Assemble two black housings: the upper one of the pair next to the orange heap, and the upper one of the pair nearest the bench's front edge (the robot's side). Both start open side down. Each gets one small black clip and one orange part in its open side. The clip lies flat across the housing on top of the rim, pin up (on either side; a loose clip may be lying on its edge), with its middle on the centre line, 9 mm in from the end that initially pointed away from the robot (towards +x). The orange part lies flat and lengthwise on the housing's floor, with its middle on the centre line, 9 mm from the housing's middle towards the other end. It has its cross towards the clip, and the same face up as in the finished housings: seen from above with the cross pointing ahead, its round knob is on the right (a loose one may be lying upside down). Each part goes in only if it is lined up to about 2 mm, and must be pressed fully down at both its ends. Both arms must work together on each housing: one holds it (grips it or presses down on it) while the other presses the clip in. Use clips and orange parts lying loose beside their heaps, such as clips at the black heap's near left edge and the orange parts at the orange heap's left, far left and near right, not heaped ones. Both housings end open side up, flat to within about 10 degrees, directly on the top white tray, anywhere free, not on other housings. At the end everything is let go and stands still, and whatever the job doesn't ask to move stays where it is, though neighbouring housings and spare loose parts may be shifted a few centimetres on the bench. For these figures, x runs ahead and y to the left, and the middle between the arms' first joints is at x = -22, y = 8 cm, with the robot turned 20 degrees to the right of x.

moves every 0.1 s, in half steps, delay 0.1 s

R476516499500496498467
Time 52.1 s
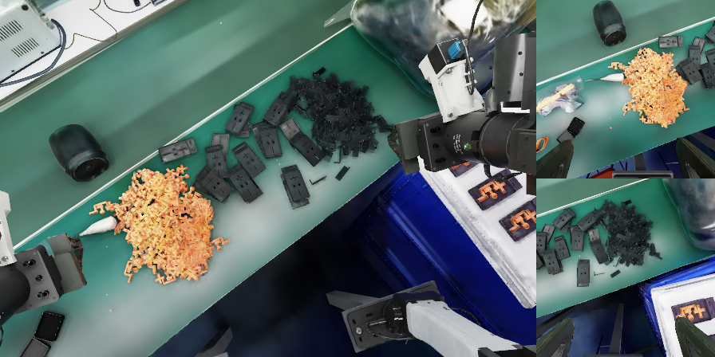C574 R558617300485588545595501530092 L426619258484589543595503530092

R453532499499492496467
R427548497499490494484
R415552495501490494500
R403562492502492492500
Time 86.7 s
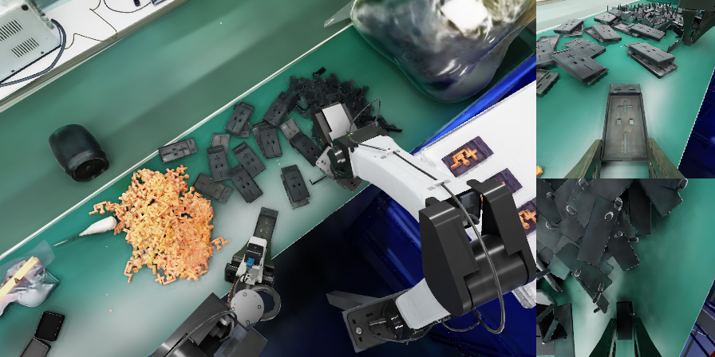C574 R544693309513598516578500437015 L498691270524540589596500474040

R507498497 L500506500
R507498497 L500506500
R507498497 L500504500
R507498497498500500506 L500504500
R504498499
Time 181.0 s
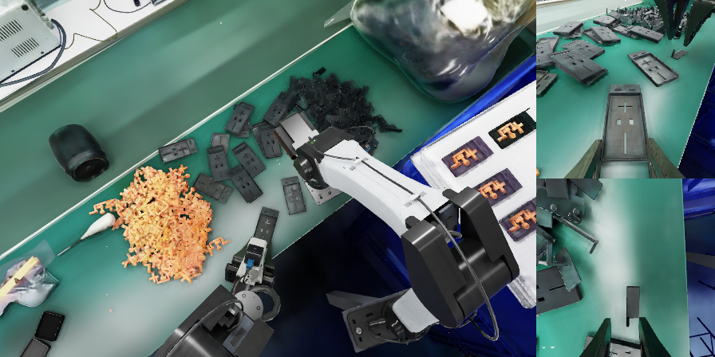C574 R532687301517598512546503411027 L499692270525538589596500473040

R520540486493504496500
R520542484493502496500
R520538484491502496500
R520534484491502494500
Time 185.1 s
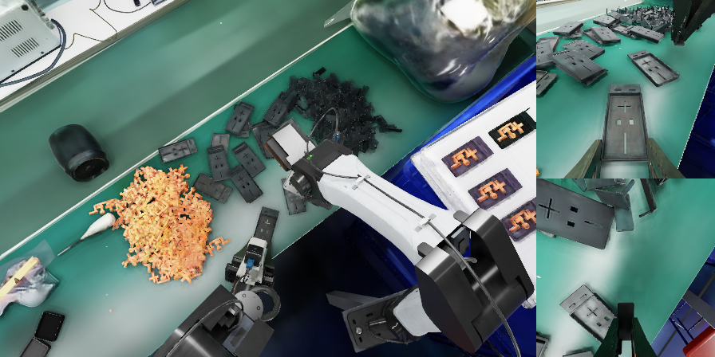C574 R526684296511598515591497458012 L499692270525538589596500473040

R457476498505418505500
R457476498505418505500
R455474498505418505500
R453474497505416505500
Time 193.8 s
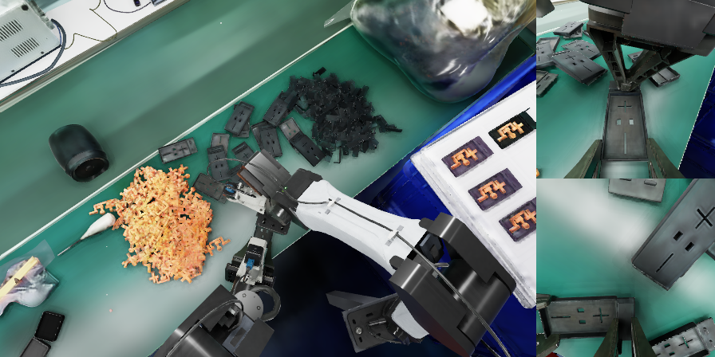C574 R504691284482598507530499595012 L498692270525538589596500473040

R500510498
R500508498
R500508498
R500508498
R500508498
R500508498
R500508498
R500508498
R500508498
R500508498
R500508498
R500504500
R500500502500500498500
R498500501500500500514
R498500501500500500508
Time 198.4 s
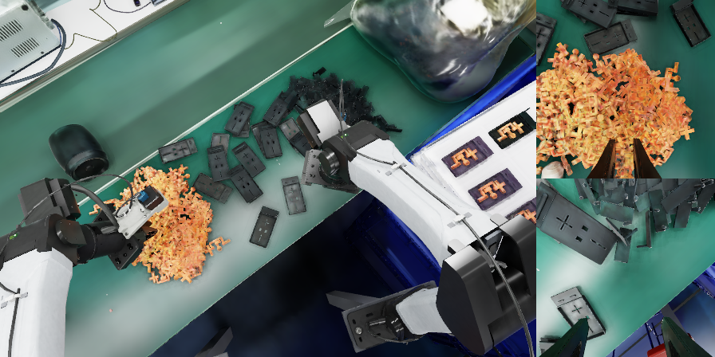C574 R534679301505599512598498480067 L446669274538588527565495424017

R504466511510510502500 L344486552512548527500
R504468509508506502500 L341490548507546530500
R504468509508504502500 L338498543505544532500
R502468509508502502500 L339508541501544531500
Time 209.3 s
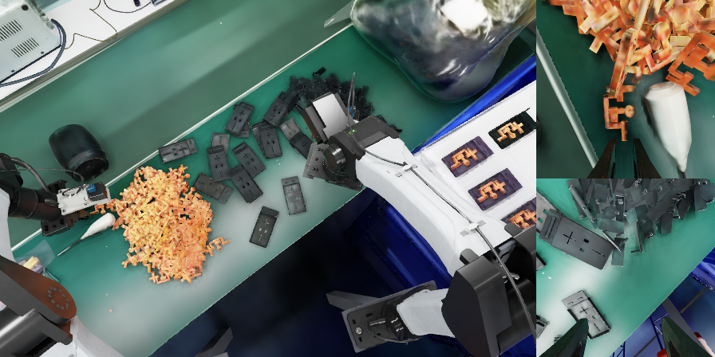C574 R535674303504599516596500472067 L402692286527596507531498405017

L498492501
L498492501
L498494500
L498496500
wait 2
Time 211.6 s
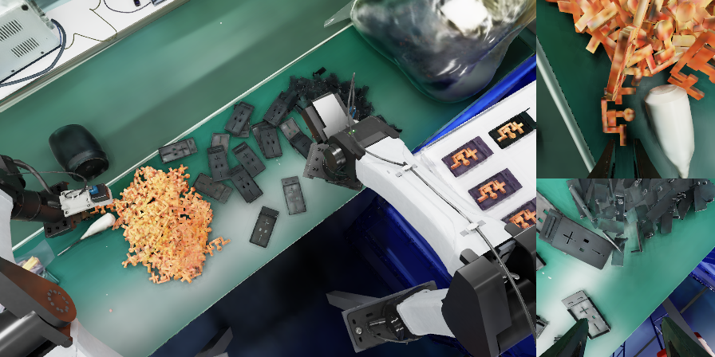C574 R535674303504599516596500472067 L403694285526596508532500405017

L502508499
L502508499
L502508499
L502508499
L502508499
L502508499
L502508499
L502508499
L502508499
L502508499
L500506498498500500488
L500506498498500500488
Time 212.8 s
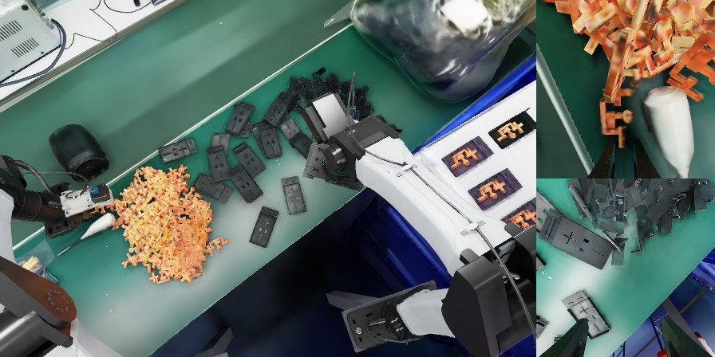C574 R535674303504599516596500472067 L403694286526596509532500405013

L502506492
L502506490
L502506490
L502506490
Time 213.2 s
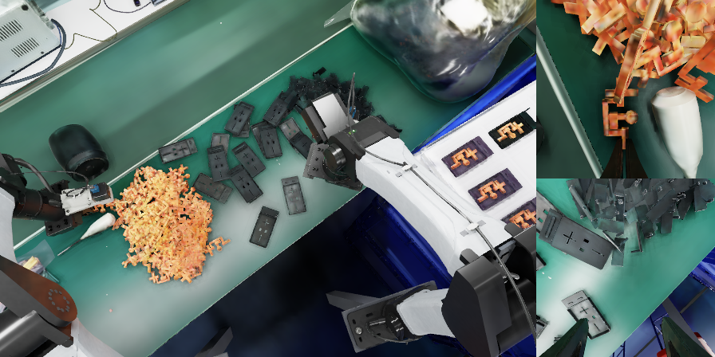C574 R535674303504599516596500472067 L403694286525596510532501405005

L502506490
L502506490
L502506490
L502506490
L502506492
L502506492
L502506492
L502506492
L502506492
L500506492
L502506492
L502506492
L500506492
L501504494
L499502496
L493498494
L487496495498496500500
L474496490500492502500
L461496483500488502500
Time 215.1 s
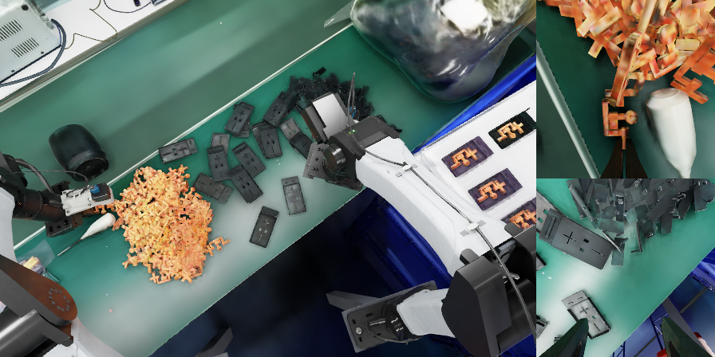C574 R535674303504599516596500472067 L403694286526596508532499405005

L457494482500486502500
L451494481501486502500
L448494484503486505500
L448494486503488507500
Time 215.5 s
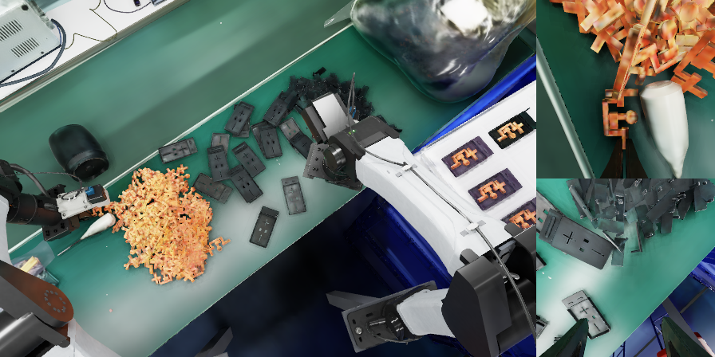C574 R535674303504599516596500472067 L402694283529595509536498407005

L453494491502490509500
L458494494502492509500
L462494497502494509500
L462494497502494511500
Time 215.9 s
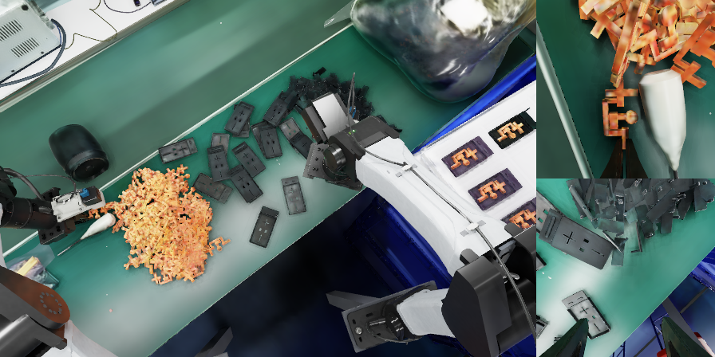C574 R535674303504599516596500472067 L400694282529595509538497408005

L462494497502494511500
L462494497502494511500
L468494497500496508500
L477494501503498507500
L485494505503500505500
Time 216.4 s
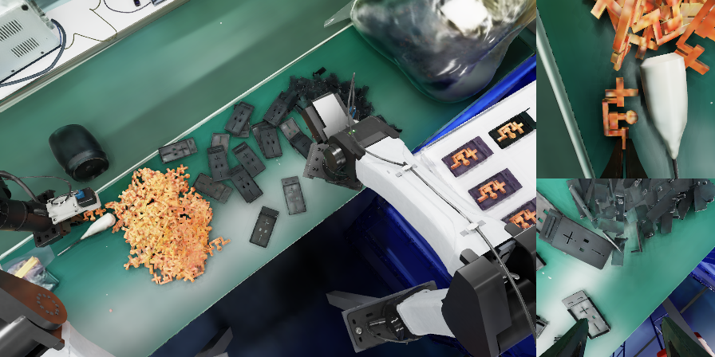C574 R535674303504599516596500472067 L397694281528596509541497409005

L487494505
L490494506
L497494505
L501494506
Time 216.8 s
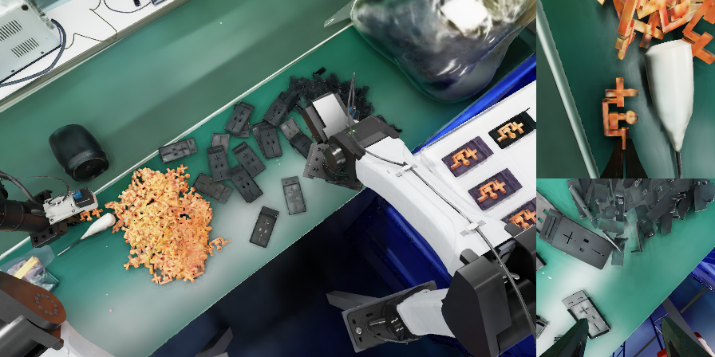C574 R535674303504599516596500472067 L396694281526596509541497409005

L501494506
L501494506
L503494505
L503494505
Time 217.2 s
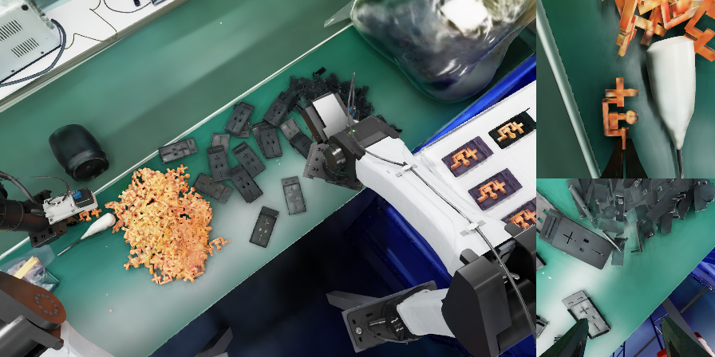C574 R535674303504599516596500472067 L395694281525596509541498409005

L503494505
L503494505
L503496505
L503496505
L501490504
L500486502
L496478501
L495472495
L489450493
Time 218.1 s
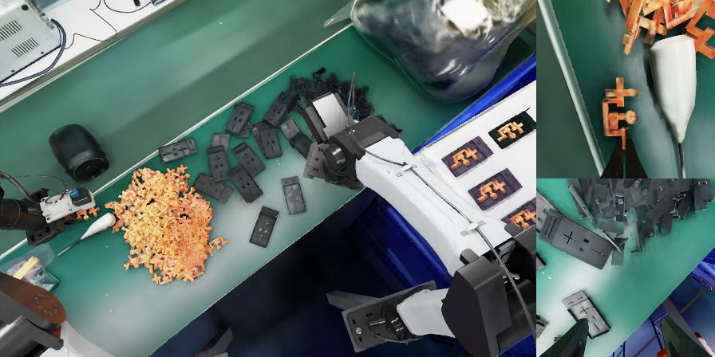C574 R535674303504599516596500472067 L394692281524597510541499409005

L486432491
L489410495
L497398497504498501500
L527396498503492503500
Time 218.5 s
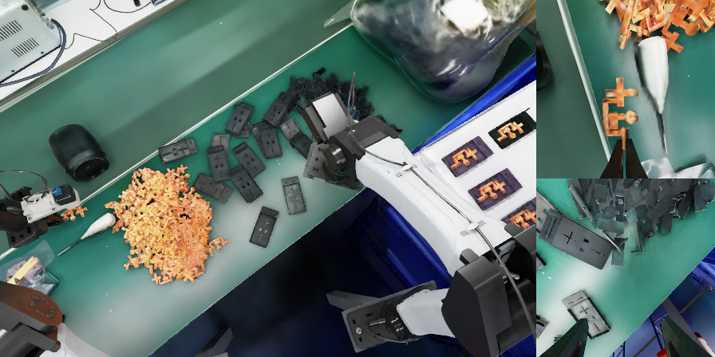C574 R535674303504599516596500472067 L392681279526596508541497409005

L551394500505488503500
L594416493505476503500
L636440488504470501500
L661470486503464497500
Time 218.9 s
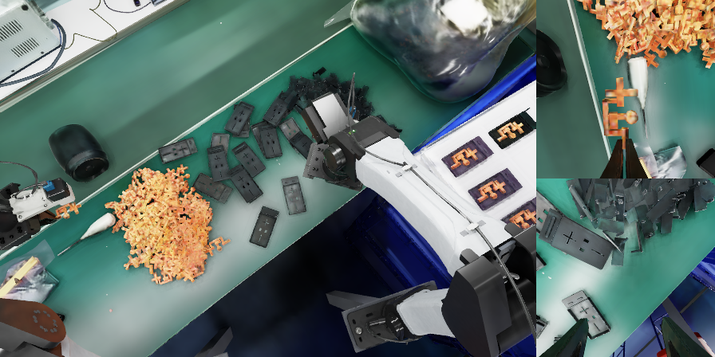C574 R535674303504599516596500472067 L399669278523597511547500412005

L667486481500458492500
L664494476498454491500
L660494473498452491500
L658494473498452491500
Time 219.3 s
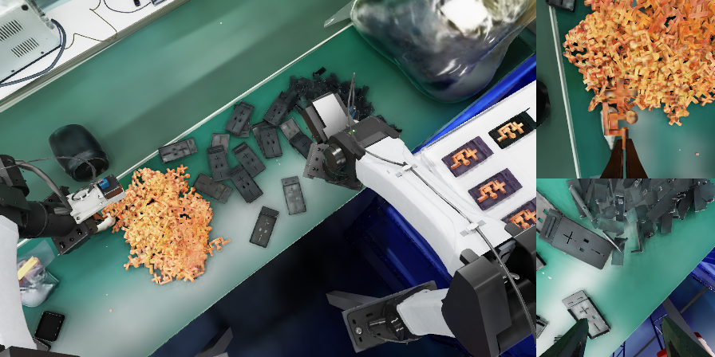C574 R535674303504599516596500472067 L424668277520597517559502419005

L657496470496450491500
L653500470496448493500
L647504466495446495500
L640506464493446496500
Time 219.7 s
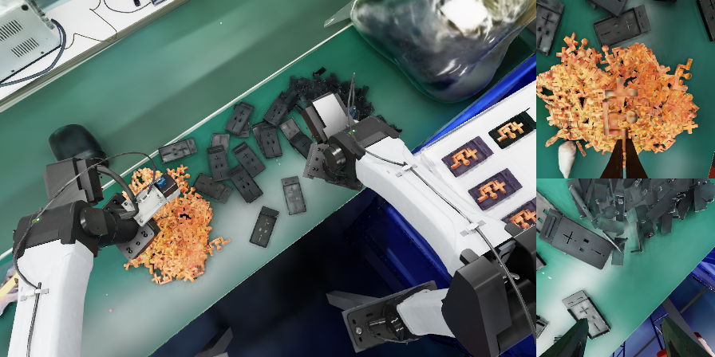C574 R535674303504599516596500472067 L451667276519596522571502430005

L636506464493444496500
L631508465494442499500
L627510464496440499500
L616522467496440501500
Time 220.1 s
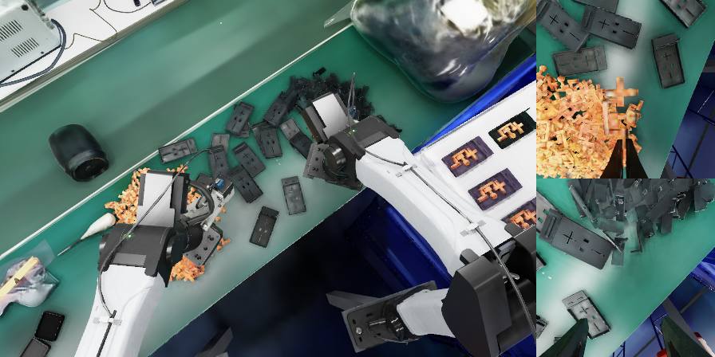C574 R535674303504599516596500472067 L477667273517596524582499443005

L608536469496442501500
L578570475495448503500
L551604475493454504500
L513604472492464508500
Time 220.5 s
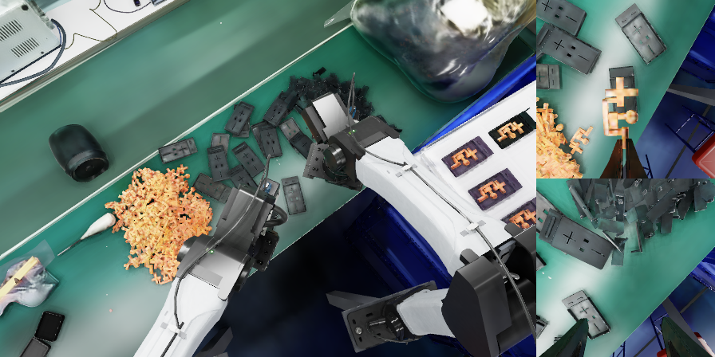C574 R535674303504599516596500472067 L498672271516595528591497459005

L494584474494476509500
L484560480496484509500
L484550482496490509500
L484538480496494509500
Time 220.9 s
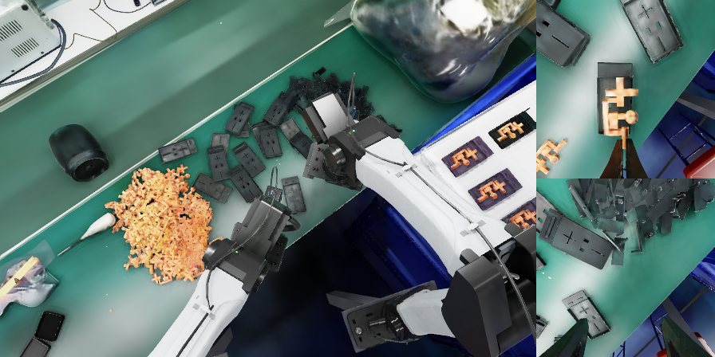C574 R535674303504599516596500472067 L500684270512595527595497470005

L486526480498496508500
L488516483498496508500
L488514483498496508500
L486514482498496508500
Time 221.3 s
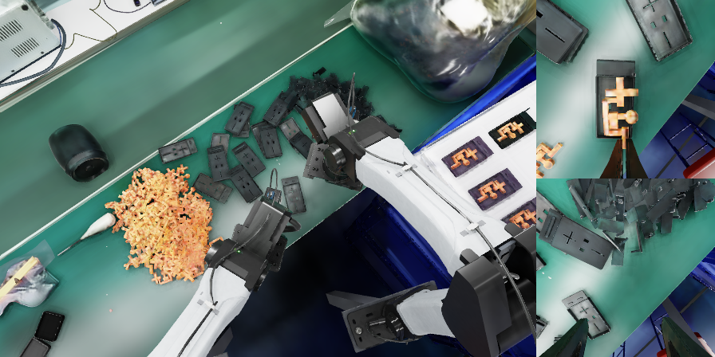C574 R535674303504599516596500472067 L500686270511596527596497471005

L486514482498498508500
L489512487499498506500
L493504494
L497500497
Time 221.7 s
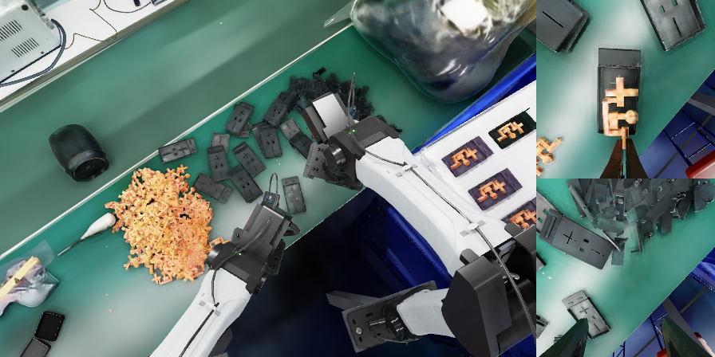C574 R535674303504599516596500472067 L499688268508596526596499472005

hold
hold
L501494502
L501494502
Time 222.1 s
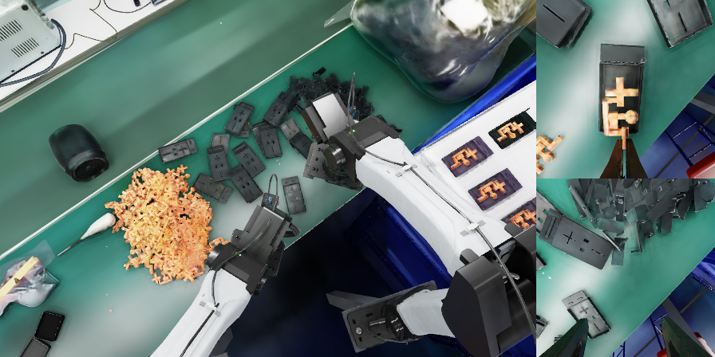C574 R535674303504599516596500472067 L498688268507596526596500472005

L501494502
L501496502
L501496502
L502496500
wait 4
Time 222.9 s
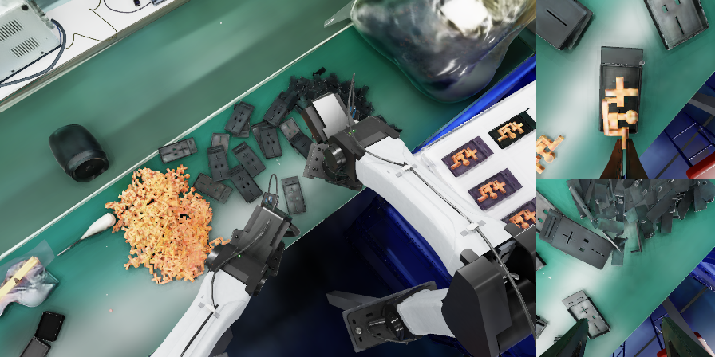C574 R535674303504599516596500472067 L498688268508596526596500472005

L500506502500504500500
L499512504498506501500
L498516501496508501500
L496522501495510503500
L496526501493510503500
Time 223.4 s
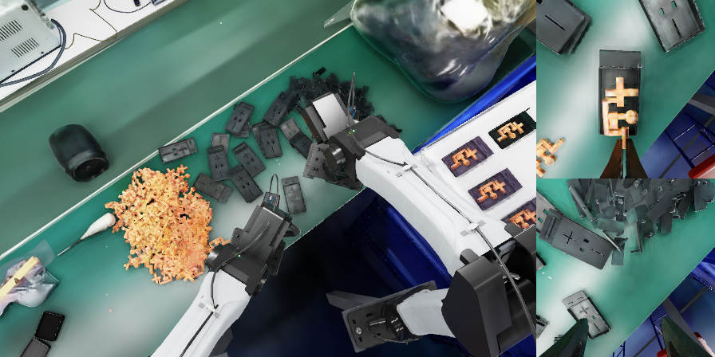C574 R535674303504599516596500472067 L499688269509596528595500470005

L492532498491510504500
L492530498491508504500
L495524497491504502500
L495518497491502502500
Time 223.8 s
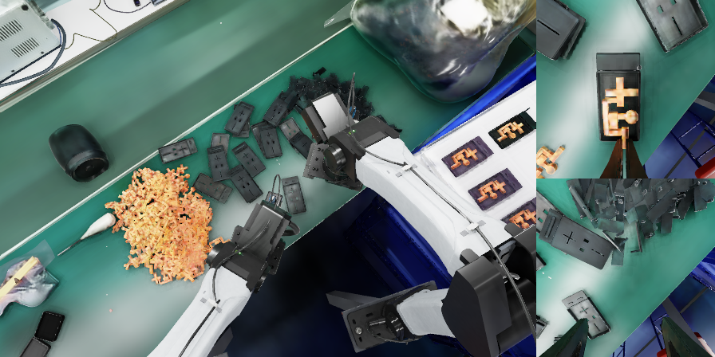C574 R535674303504599516596500472067 L498689269508596527594502466005

L497518497494502501500
L497516497494502501500
L497516497494500501500
L497514497494500501500
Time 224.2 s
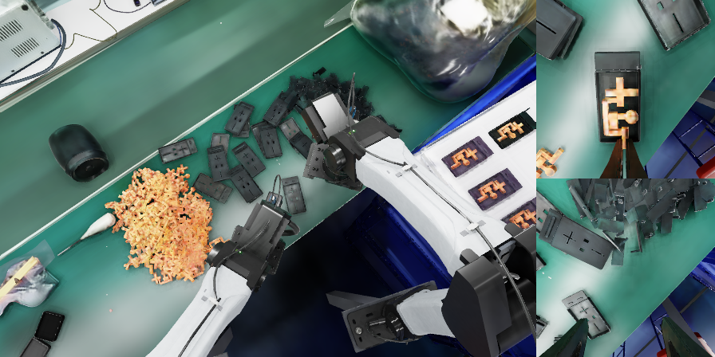C574 R535674303504599516596500472067 L498690269508596526594502465005

L498508500
hold
hold
hold
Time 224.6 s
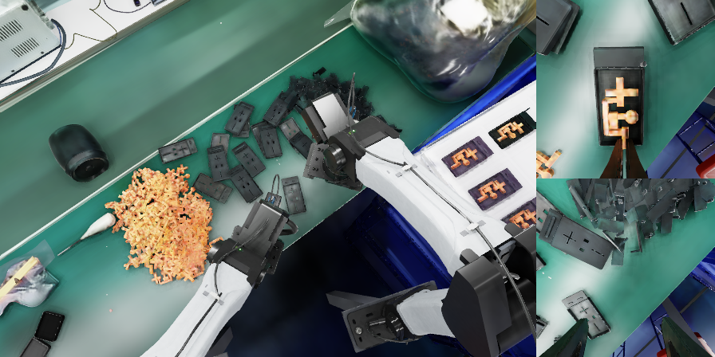C574 R535674303504599516596500472067 L498692269508597524594501465005

hold
L502498500500500500513
L502498500500500500513
L501498502500500500507
L501496502
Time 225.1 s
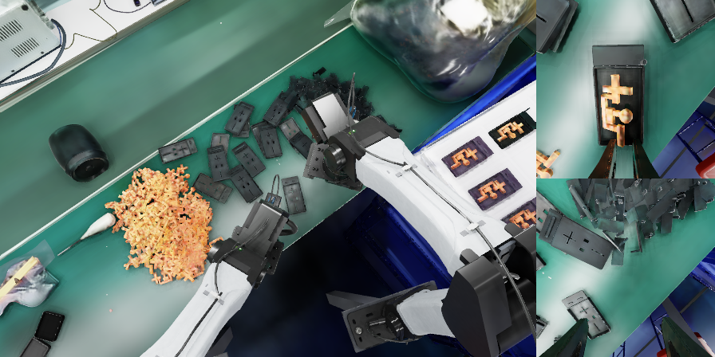C574 R535674303504599516596500472067 L498692269508597523594501465016

L501496504
L503494505
L503488505
L503482505
L503472507
